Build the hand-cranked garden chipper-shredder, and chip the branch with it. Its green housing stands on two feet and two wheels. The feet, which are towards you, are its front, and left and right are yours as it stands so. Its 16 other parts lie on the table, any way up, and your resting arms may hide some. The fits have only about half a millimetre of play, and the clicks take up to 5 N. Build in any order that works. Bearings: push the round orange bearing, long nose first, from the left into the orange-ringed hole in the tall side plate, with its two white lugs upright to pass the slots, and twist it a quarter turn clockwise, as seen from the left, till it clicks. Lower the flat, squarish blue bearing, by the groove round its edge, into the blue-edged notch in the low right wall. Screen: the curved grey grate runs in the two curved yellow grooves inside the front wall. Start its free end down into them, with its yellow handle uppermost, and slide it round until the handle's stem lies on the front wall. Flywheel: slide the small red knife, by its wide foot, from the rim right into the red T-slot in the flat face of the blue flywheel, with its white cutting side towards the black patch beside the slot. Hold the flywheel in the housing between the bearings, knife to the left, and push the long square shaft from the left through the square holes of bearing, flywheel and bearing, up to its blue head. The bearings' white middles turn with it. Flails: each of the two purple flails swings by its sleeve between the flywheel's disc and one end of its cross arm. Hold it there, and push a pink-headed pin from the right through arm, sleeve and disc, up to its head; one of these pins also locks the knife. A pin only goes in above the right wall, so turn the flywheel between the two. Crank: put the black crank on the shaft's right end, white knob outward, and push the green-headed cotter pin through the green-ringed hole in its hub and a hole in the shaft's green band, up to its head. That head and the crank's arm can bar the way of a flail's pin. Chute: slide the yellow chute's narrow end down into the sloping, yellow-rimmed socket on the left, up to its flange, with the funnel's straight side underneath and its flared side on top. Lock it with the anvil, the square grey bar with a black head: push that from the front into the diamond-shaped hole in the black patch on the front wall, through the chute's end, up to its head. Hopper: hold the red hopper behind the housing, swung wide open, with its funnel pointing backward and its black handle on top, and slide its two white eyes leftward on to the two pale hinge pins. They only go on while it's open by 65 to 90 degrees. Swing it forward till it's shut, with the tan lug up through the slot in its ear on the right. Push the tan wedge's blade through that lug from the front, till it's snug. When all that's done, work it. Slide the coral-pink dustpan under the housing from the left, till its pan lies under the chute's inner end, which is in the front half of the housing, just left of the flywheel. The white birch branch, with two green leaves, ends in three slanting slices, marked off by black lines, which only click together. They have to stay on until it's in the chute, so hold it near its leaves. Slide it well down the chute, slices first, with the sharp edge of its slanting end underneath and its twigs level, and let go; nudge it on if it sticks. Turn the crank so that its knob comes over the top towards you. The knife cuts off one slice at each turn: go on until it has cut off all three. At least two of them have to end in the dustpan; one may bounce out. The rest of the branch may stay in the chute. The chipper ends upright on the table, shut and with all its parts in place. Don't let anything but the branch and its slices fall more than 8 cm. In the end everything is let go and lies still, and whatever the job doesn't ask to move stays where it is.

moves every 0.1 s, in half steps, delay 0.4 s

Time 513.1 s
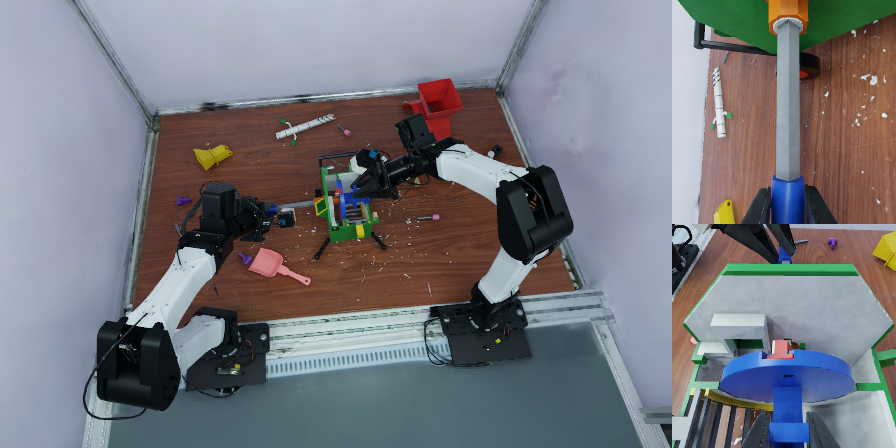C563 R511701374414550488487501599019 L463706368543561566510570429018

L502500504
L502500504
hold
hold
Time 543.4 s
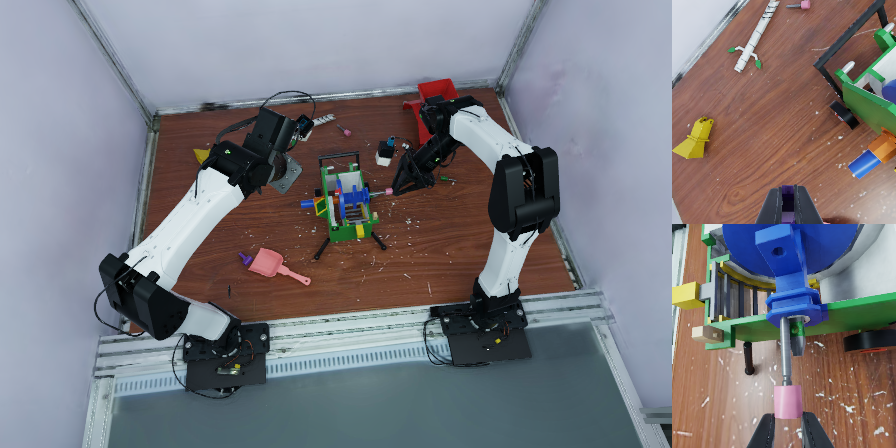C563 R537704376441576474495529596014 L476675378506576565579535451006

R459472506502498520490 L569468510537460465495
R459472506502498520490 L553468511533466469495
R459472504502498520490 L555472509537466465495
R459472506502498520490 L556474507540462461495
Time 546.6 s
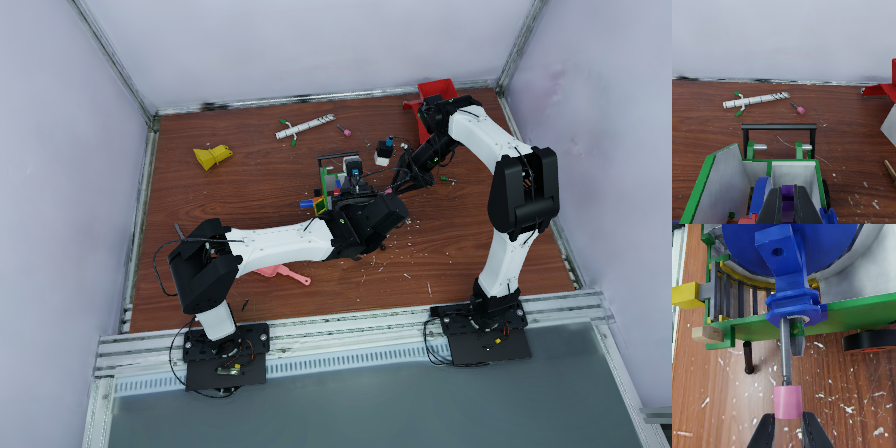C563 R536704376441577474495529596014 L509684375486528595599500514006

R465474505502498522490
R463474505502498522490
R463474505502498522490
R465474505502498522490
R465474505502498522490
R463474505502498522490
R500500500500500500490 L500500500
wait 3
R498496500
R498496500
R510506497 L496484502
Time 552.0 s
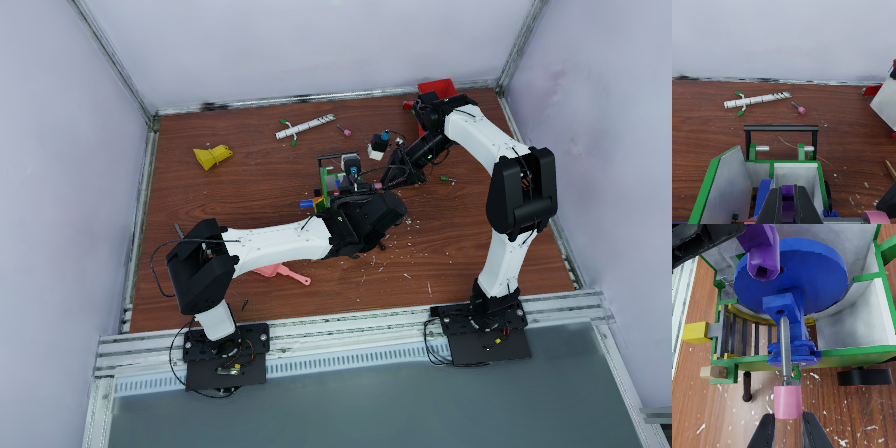C563 R530700377433570475492527596014 L508683375486529595599500514006

R502494500
hold
hold
hold
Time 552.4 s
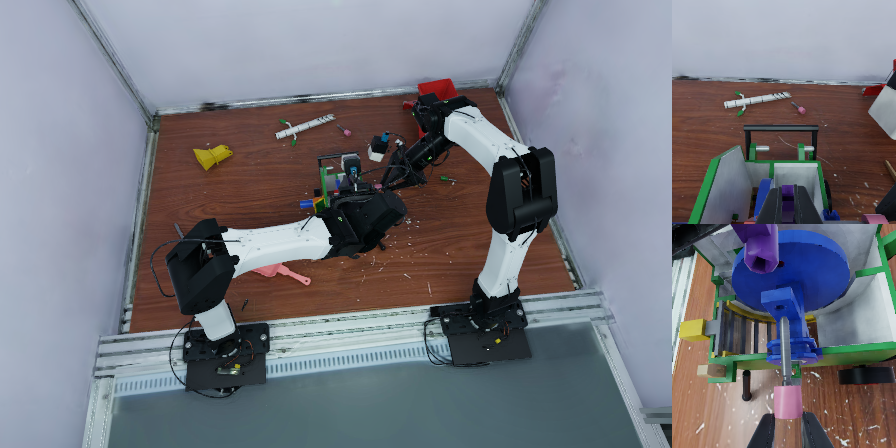C563 R530701377434570475492526596014 L508683375486529595599500514006

hold
R498500498
R498498496502498498490
R496498496
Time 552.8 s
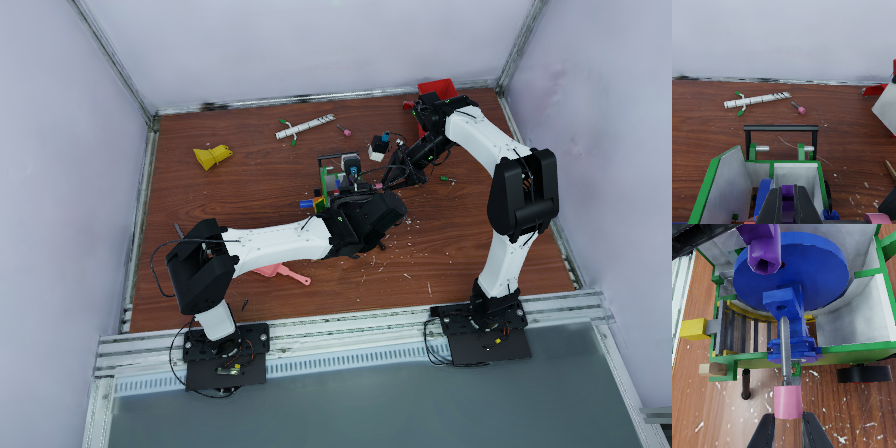C563 R530700377434571476492525596014 L508683375486529595599500514006

R496498496
R494500495
R494500497
R492500497
R492500497
R492500497
R494500499
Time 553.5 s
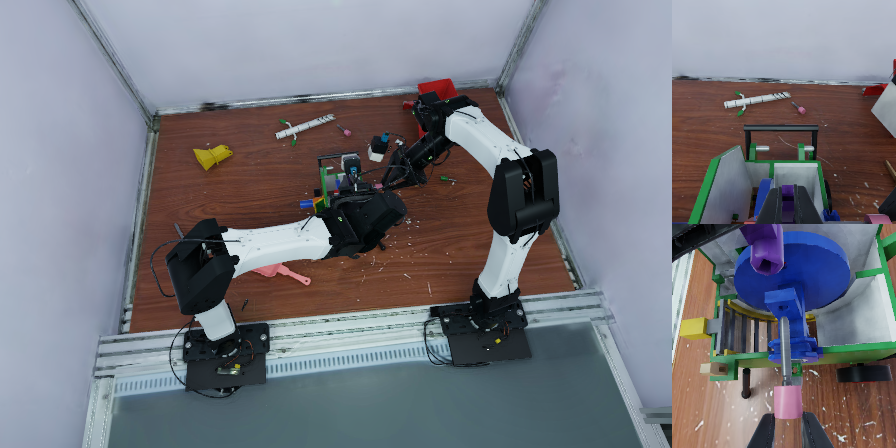C563 R530700377434572476492525597014 L508683375486529595599500514006

R496500500
hold
hold
hold
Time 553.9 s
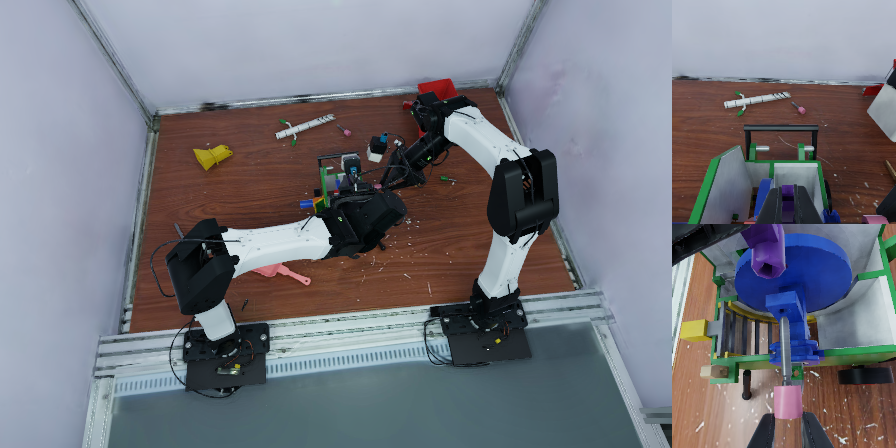C563 R529700376435572476492525596014 L508683375486529595599500514006

hold
hold
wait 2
R498500500
R496500498
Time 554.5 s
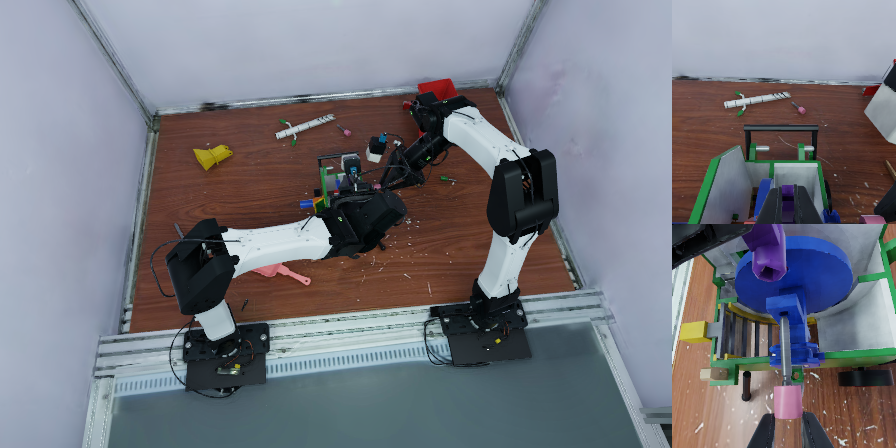C563 R529700376435572476491525597014 L508683375486529595599500514006

R494500497
R494500499
hold
R498500500
R498500500
R496500500
R496500500
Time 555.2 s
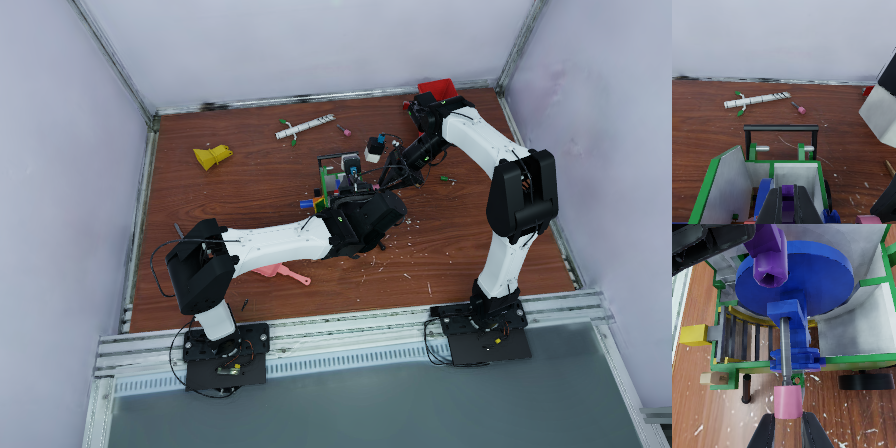C563 R528700376435572476491525597014 L508683375486529595599500514006

R496500500
R496500500
R496500500
hold
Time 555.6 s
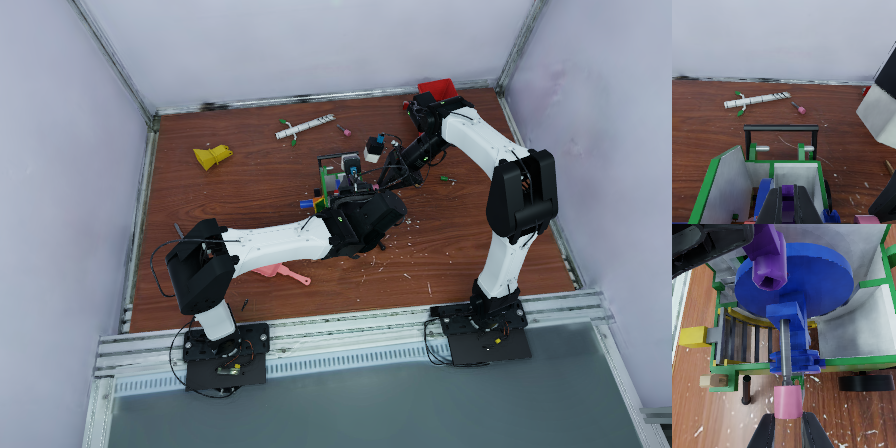C563 R528700376435572476491525597014 L508683375486529595599500514006

hold
hold
hold
L500500496502502500495
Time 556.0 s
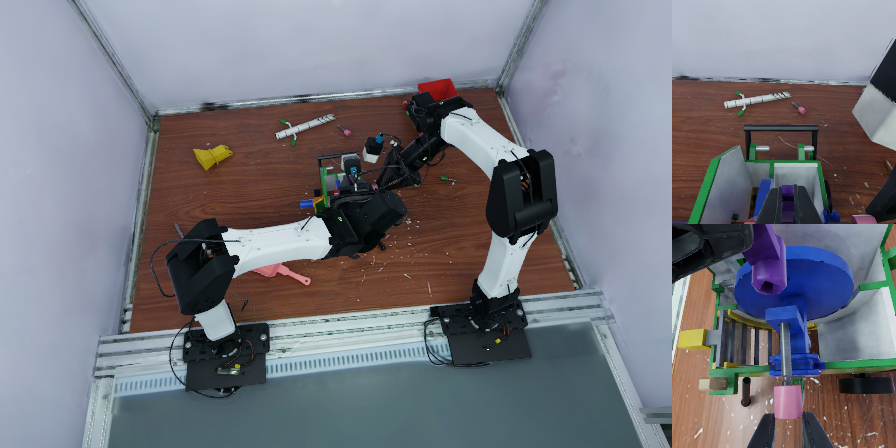C563 R527700376435572476491525597014 L508683375486529595599500514006

L501502492
L501502492
L503494494
L502492496
L502494498
L502496498
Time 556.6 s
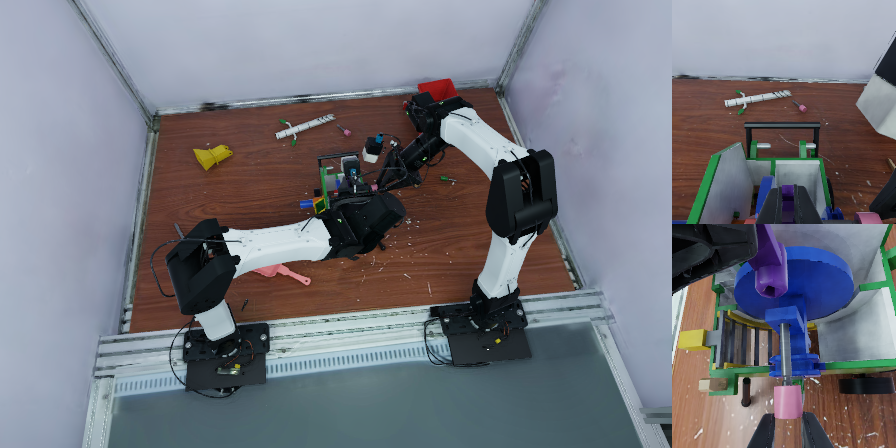C563 R527700376435572476491525597014 L507685375486529595599501514006

L502496496
L502496496
L502496496
L502494496
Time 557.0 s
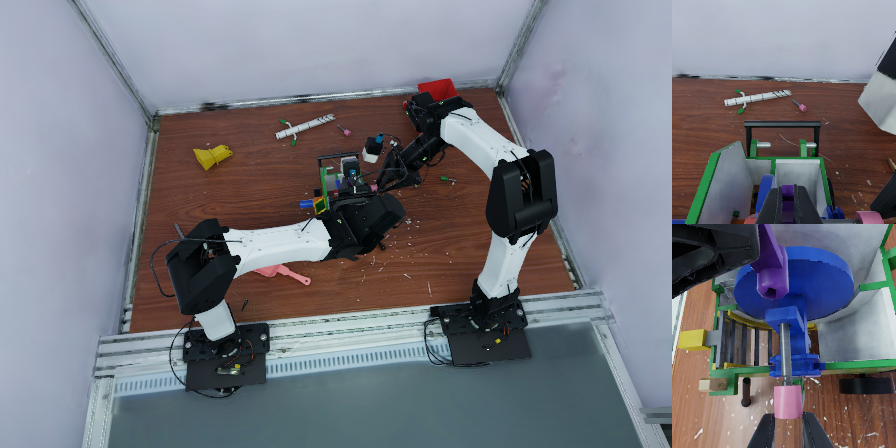C563 R527700376435572476491525597014 L507685375486529595599500514006

L502494496
L502494496
L500494498
L500494498
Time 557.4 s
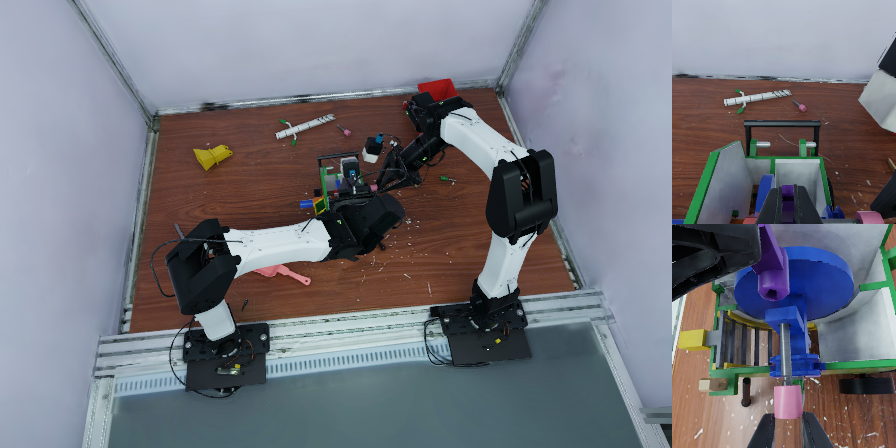C563 R527700376435572476491525597014 L507685375486528595599500514006

L500494498
L500494498
L500494498
L500496498
L498496500
L498496500
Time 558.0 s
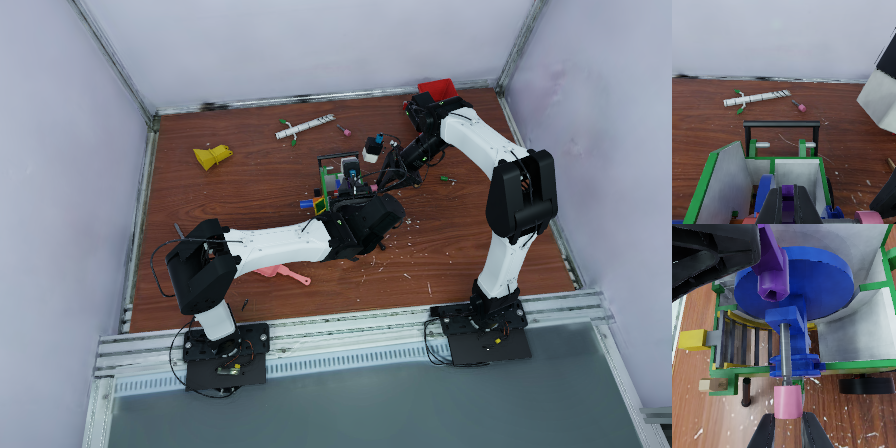C563 R527700376435572476491525597014 L508685375487528595599500514006

L498496500
hold
hold
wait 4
L498502502
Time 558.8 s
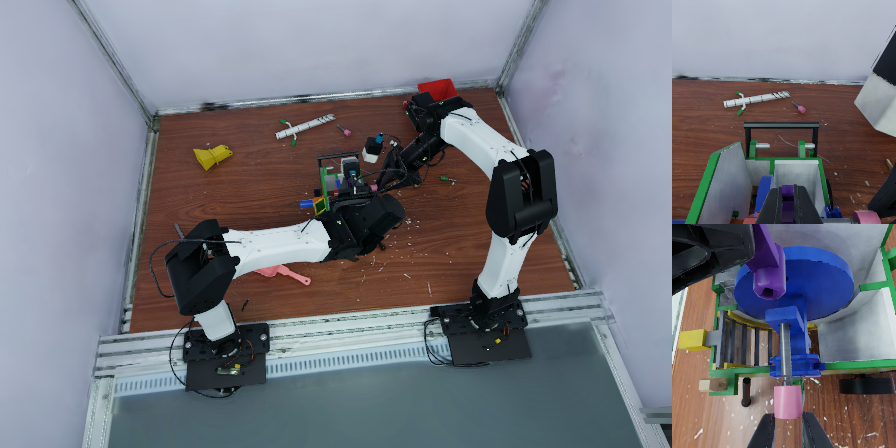C563 R527700376435572476491525597014 L507685375487528595599500514006

L498502504502502500495
L498504504
L500504504
L502502502
L502504502
L500506502
L500506502
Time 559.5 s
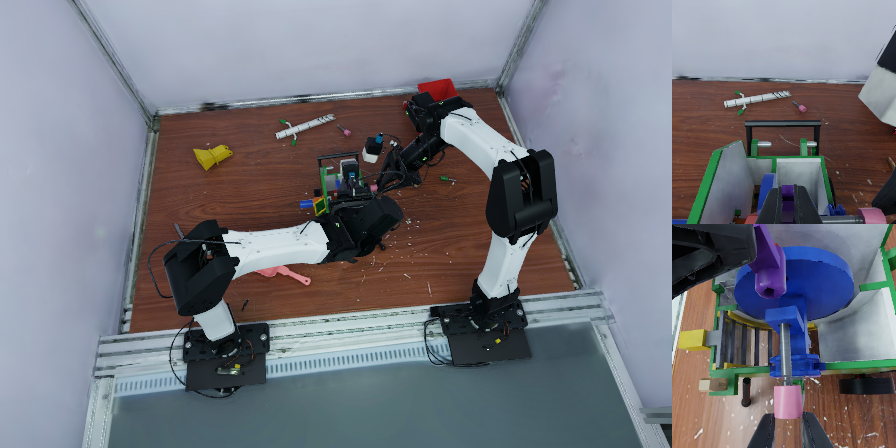C563 R527700376435572476491525597014 L507686375487527595599500513006

L500508502
L502508502
L502508502
L502510502
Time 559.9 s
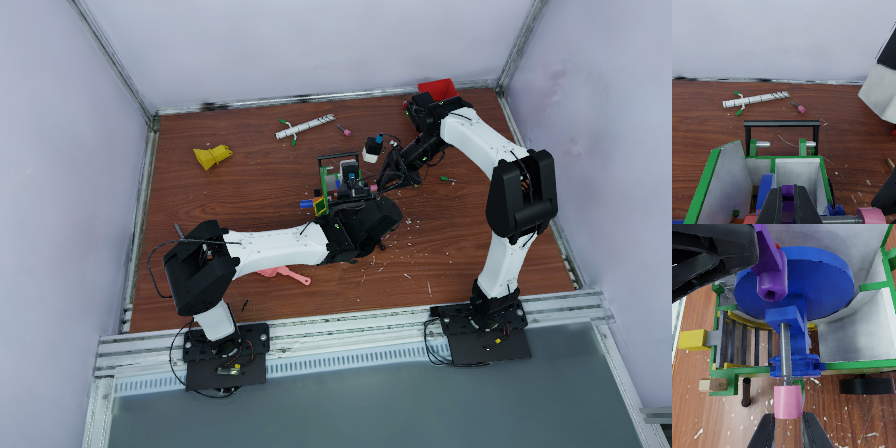C563 R527700376435572476491525597014 L507686375488527596599500513006

L502512502
L502514502
L502514502
L502514502
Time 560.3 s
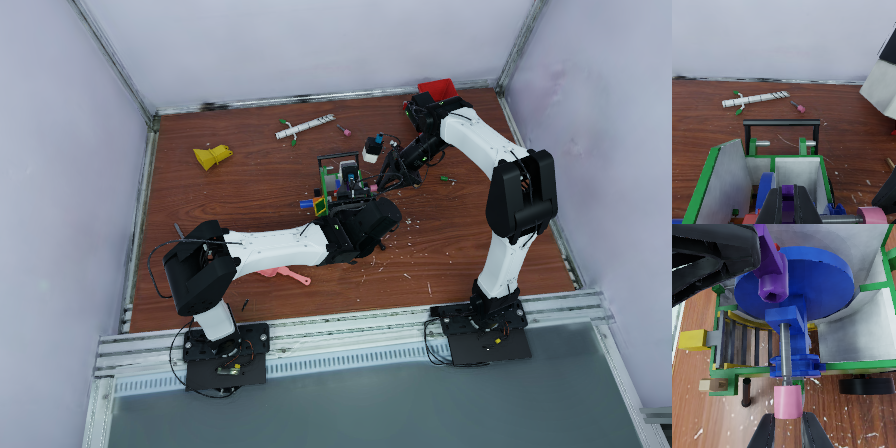C563 R527700376435572476491525597014 L507687375488526596599499513006

L502516502
L502518502
L502518504
L502520504
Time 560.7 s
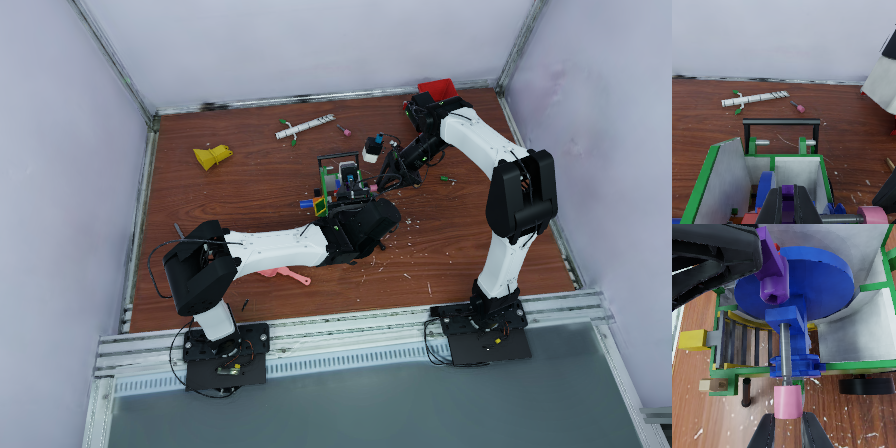C563 R527700376435572476491525597014 L507687375488526596599499513006

L502520504
L502522504
L504524502
L502524504
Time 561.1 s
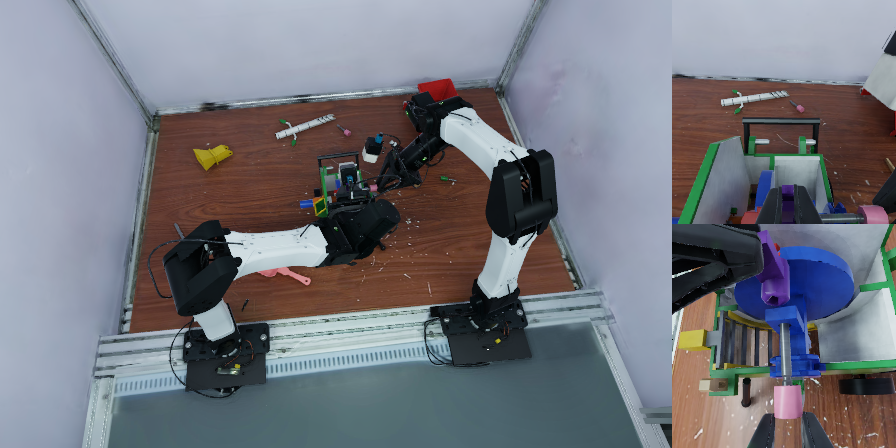C563 R527700376435572476491525597014 L507688375488526596599498513006

L504526504
L504528504495500506495
L504526504495500506495
L504526504495500506495
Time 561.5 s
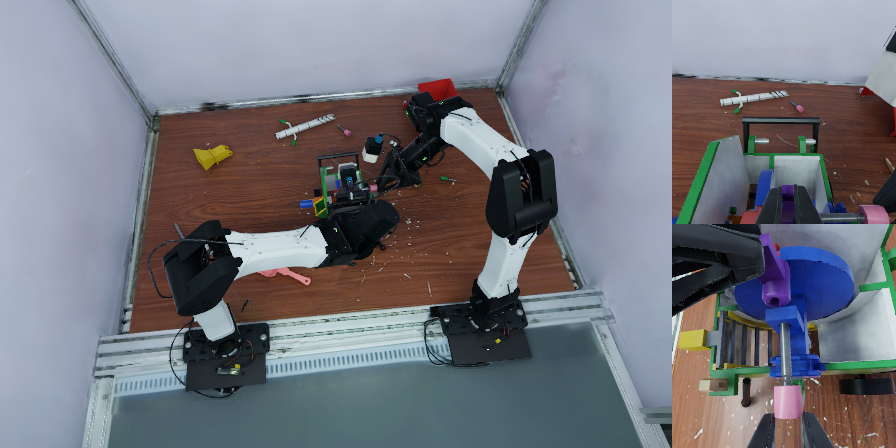C563 R527700376435572476491525597014 L507688375488526596599497513006

L504526504495500506495
L504526504495500506495
L502522504
L500514502
L500506502
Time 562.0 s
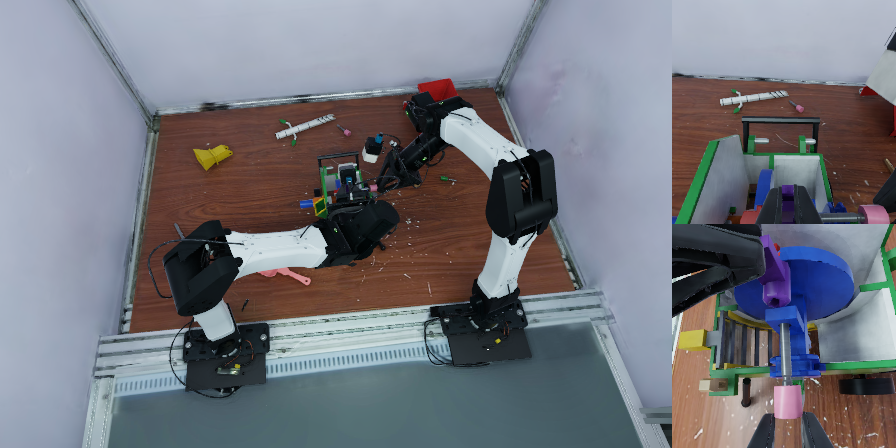C563 R527700376435572476491525597014 L507688375488526596599497513006

hold
hold
hold
hold
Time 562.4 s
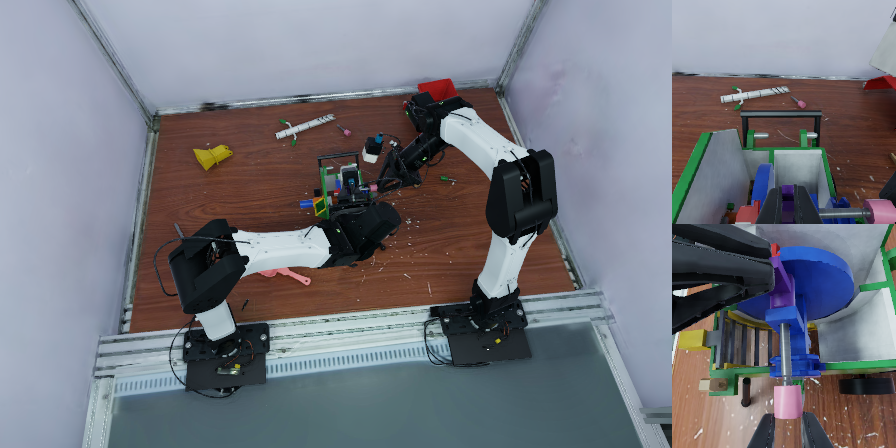C563 R527700376435572476491524597014 L507691375488527596599500513006

L502506500
L500508500
L500506500
hold
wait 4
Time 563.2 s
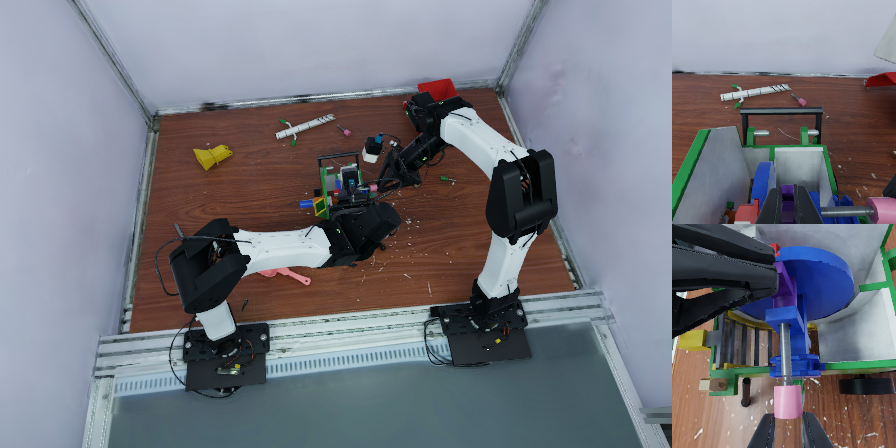C563 R527700376435572476491524597014 L507692375488527595599500513006

hold
hold
L500496500
L500494500
L500494502
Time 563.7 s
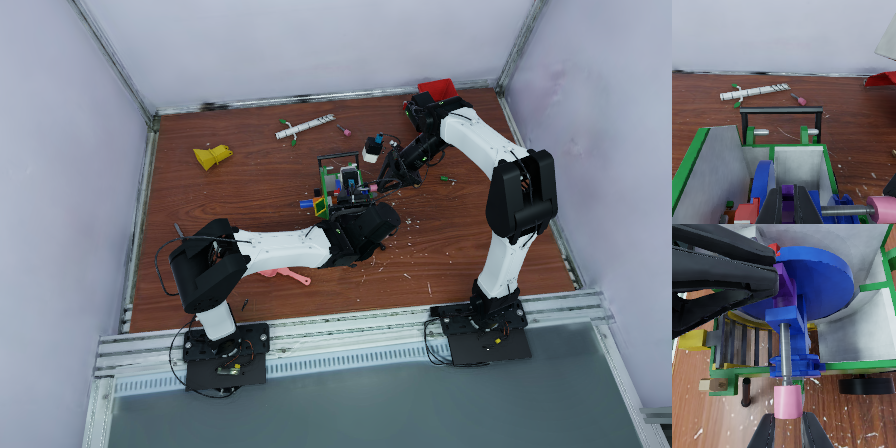C563 R527700376435572476491524597014 L507692375488527595599500513006

L500494500
L500494500
L500494500
L500494500
L500494500
L500494500
L500494500
L500494500
L500494502
L500494502
L500494500
L500494500
L500494500
L500494500
L502494500
L500496500
L500496500
hold
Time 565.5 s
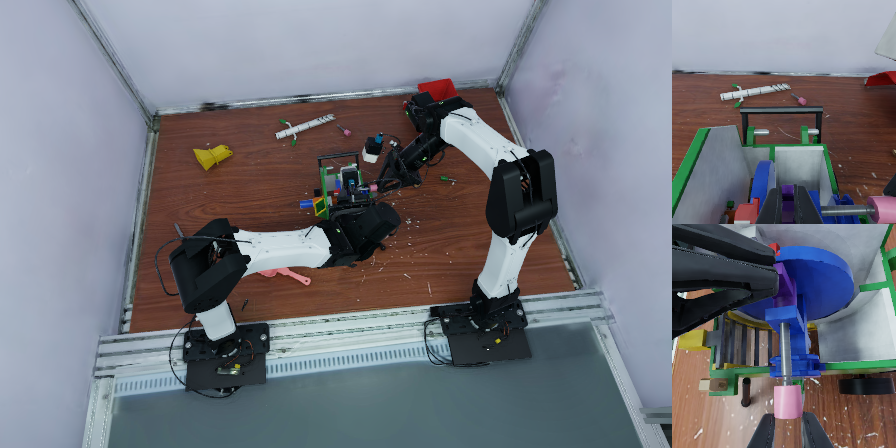C563 R527700376435572476491524597014 L507692375488528595599500513006

hold
R498502500498500502490
R496502500498498502490
R494502499
R492502499
R492504497
R490504497
R488504497
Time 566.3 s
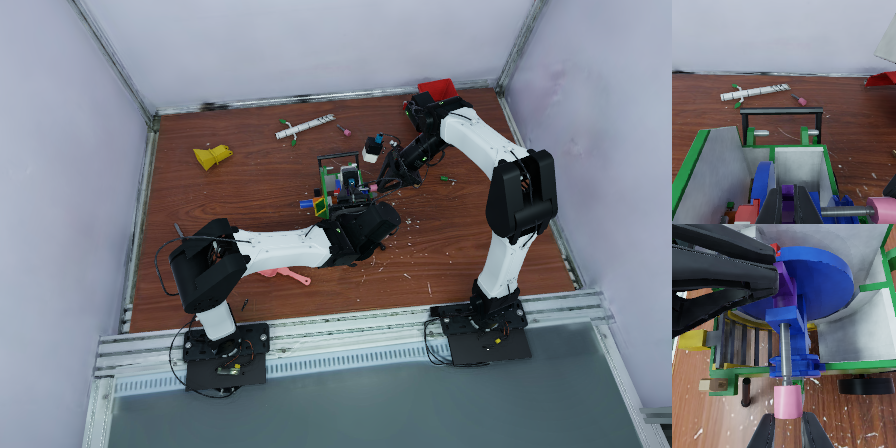C563 R527700376435572476491524597014 L507692375488528595599501513006

R486504497
R486504497
R484504499
R486504499
R488504499
R490504501
R490504501
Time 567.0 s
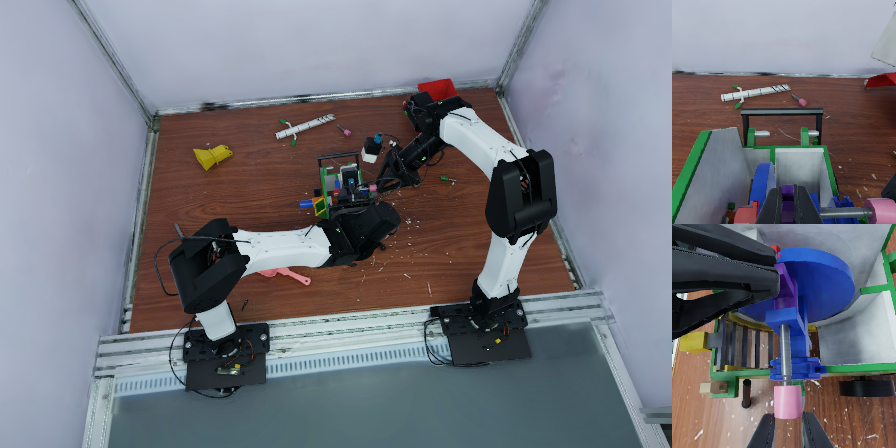C563 R526700376435572476491524597014 L507692375488527595599500513006

R492502499
R494502499
R496502498
hold
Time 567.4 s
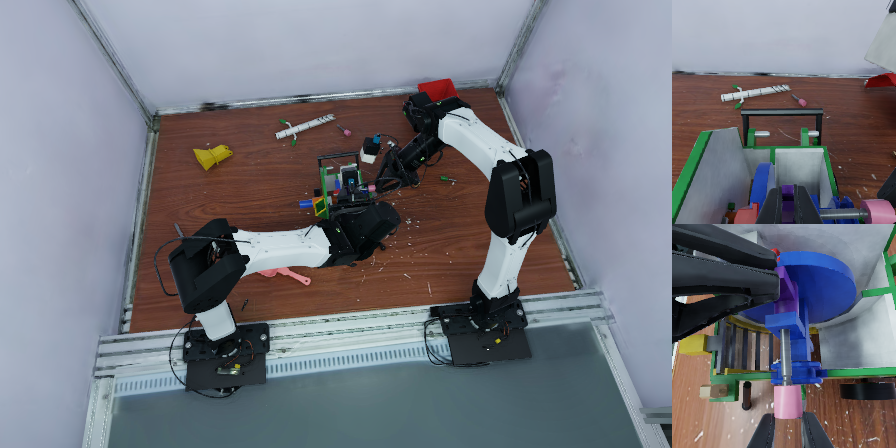C563 R526700376435572475491525596014 L507691375488527595599500513006

hold
hold
hold
R502502498500500500508 L502500500500500500508
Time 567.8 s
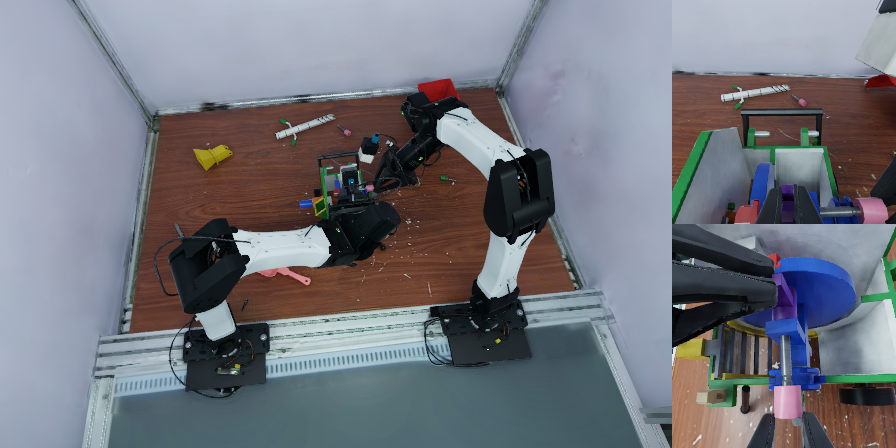C563 R525700376434571475490525596014 L507691375488527595599500513006

hold
L500500500500500500516
L500500500500500500515
L500500500500500500510
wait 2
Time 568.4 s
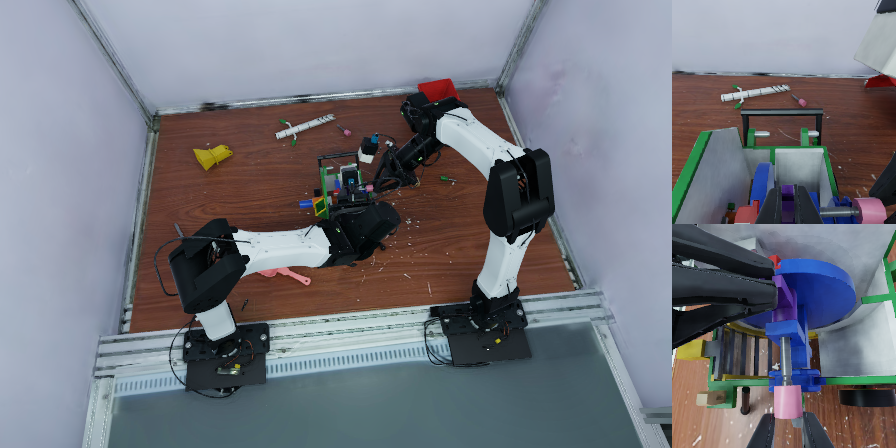C563 R525700376434571475490525596014 L507691375488527595599500513011

hold
R492500499
R484500499
R476500498
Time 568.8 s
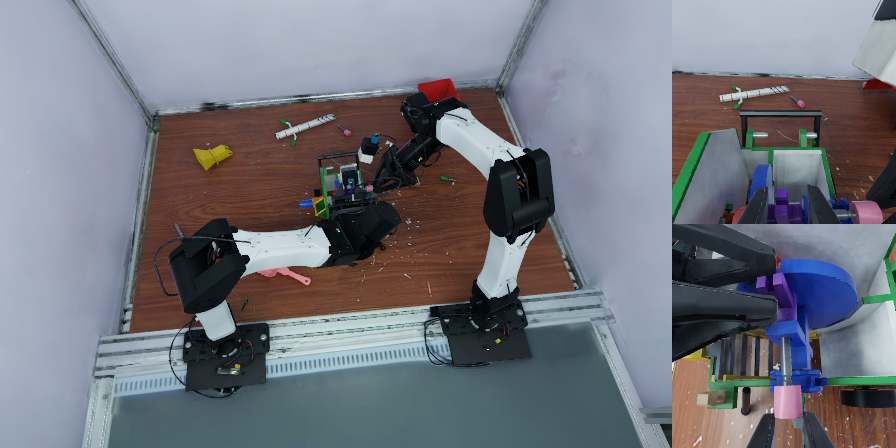C563 R524700376434571475490525596014 L507691375488527596599499513021

R472500497
R476500500
R480498502
R482498502500502500500
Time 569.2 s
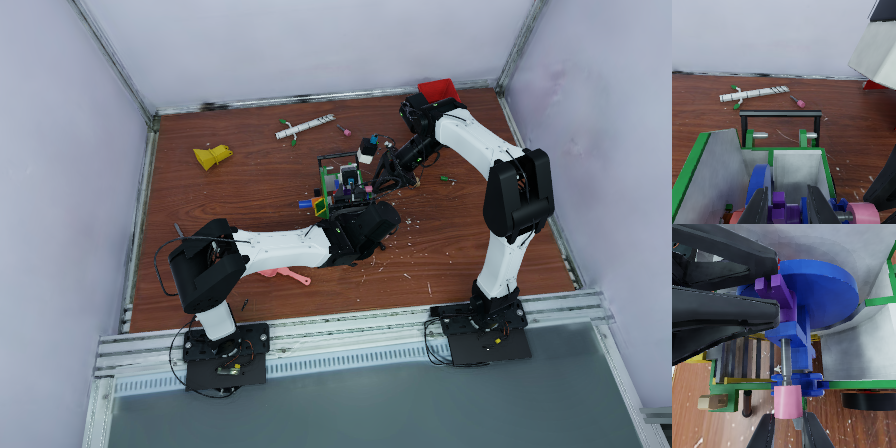C563 R523700375434571474490526596014 L507691375488527596599499513021

R486498505
R484496505502500502500
R480496504
R482496504
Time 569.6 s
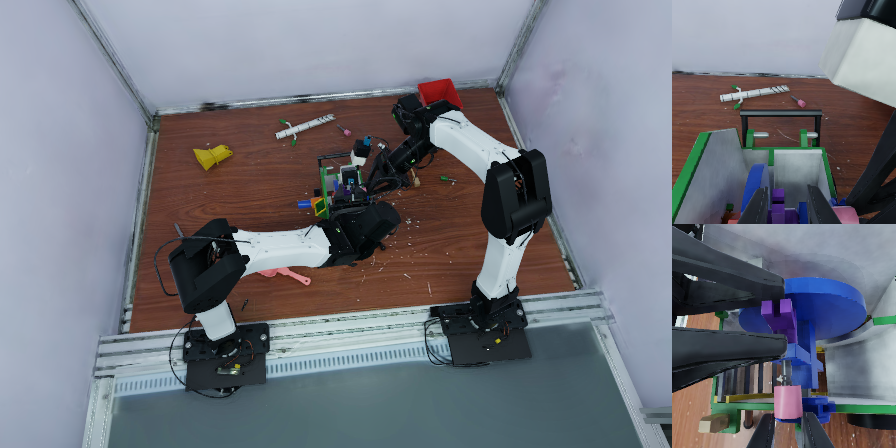C563 R520700374434570474490526596014 L507691375488527596599499513021

R486496505
R489496507
R491496507
R491496507
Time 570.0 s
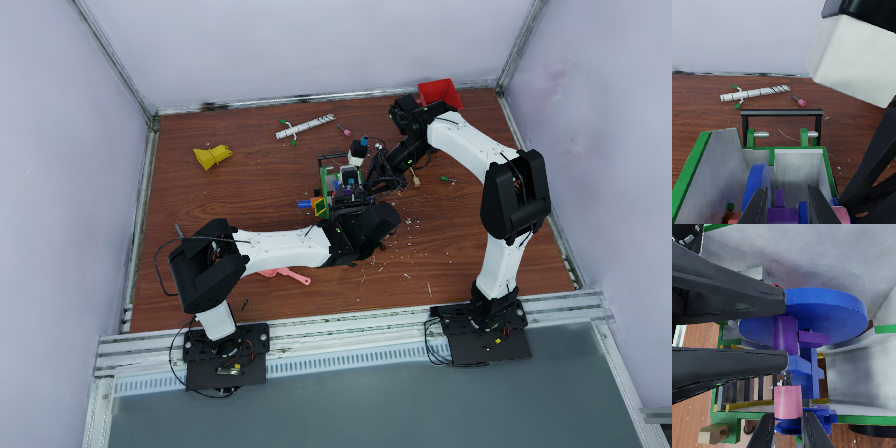C563 R518700374434570474490526596014 L507691375488527595599500513021

R491496507
R491496507
R493496505
R498496504
R500496502
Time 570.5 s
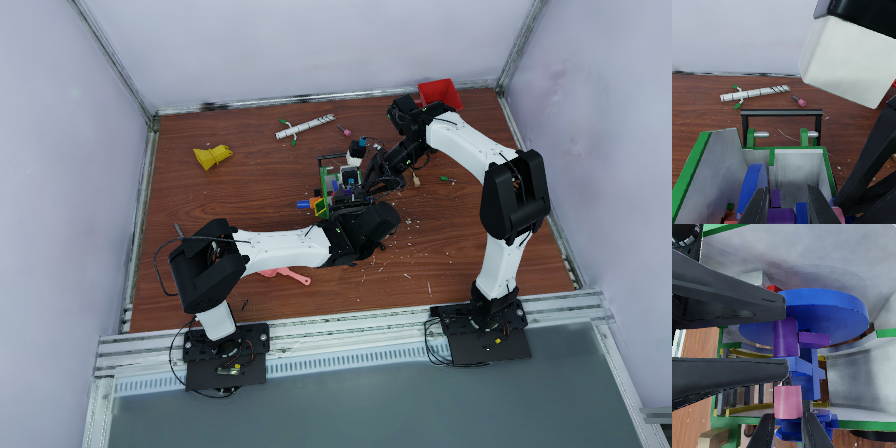C563 R518700374434570474490526596014 L507691375488527595599500513021

R500496502
R500496502
R500496502
R500496502
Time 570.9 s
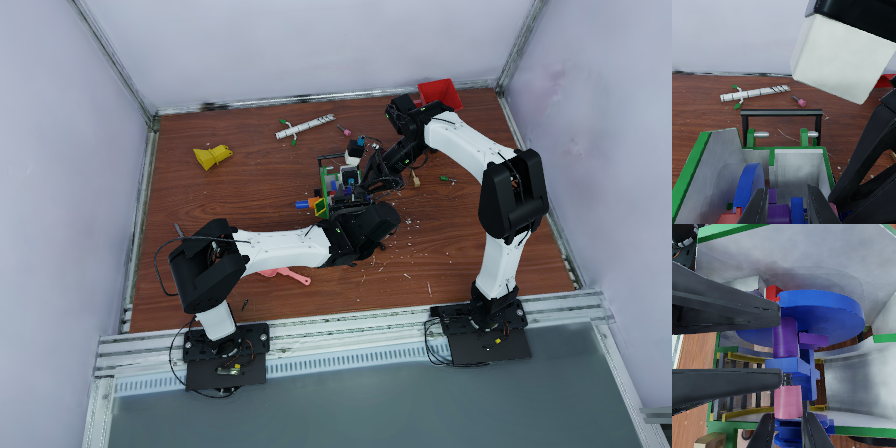C563 R517700375434570474489525596014 L507691375488527595599500513021

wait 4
R500498500500500502490
R500500498
R500500498500500500516
R500500498500500500516
R500500498500500500513
hold
R504504498
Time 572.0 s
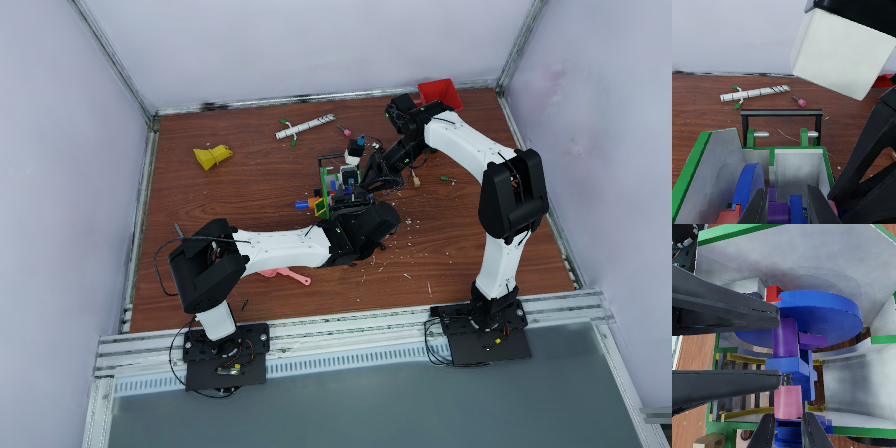C563 R517700375433570474489525596016 L507691375488527595599500513021

R504504498
R504504498
R504502498
R504502498
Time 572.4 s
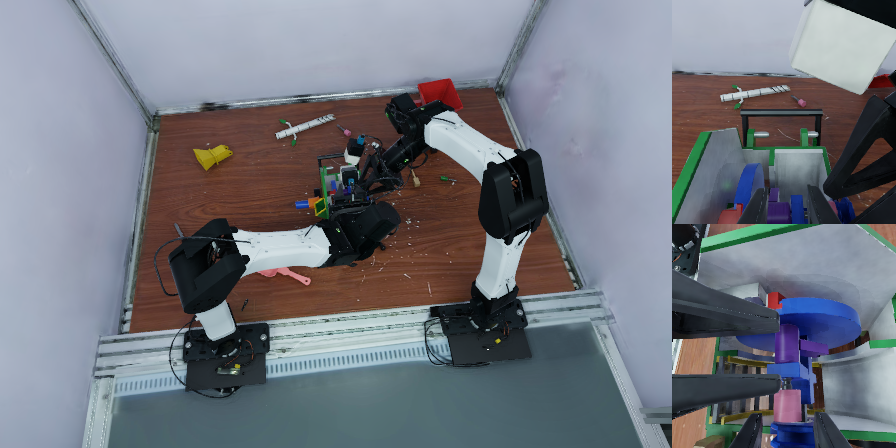C563 R516700375433569474489525596028 L507691375488527595599500513021

R504502498
R504502498
R504502498
R504502498
R502502498
R502502500
R518488506 L503500494
R533474511 L505498486
R546456520502504500500 L506496482
R553442531506508501500 L504494478
R544448546512508501500 L505486468
R529452559516508503500 L506480458
R503470573518504504500 L503470448501506494500
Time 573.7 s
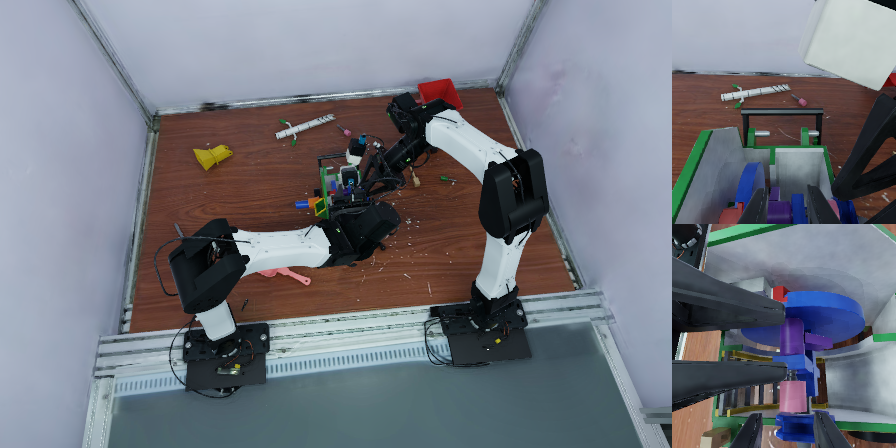C563 R518698375433570474489526596028 L507692375488528595599500513021

R484492583516500503500 L499466440497514490500
R474516582510498501500 L493468443495518489500
R467532579510496499500 L487478449491524489500
R459534577512496501500 L486490453487530493500
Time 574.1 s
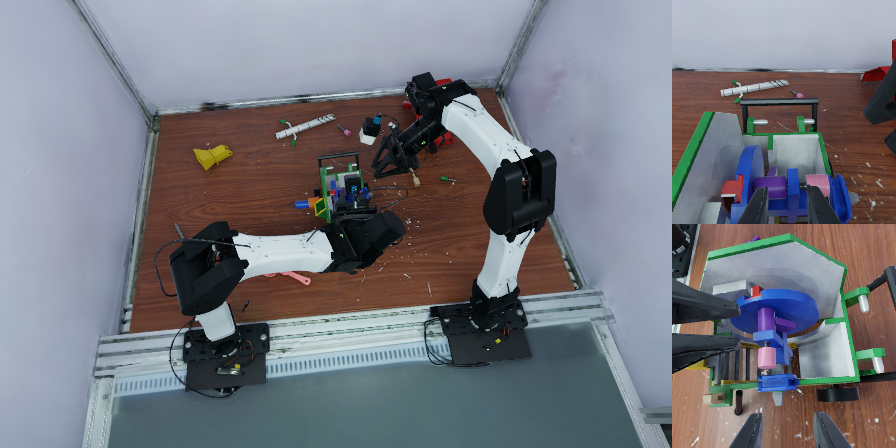C563 R524687384430570484495517598028 L509691369490528595599500511021

R455532574514494501500 L486496457485532493500
R442542561518490504500 L481486462485538491500
R433554550518488504500 L473482467483544488500
R451548534514490503500 L482492478486536495500
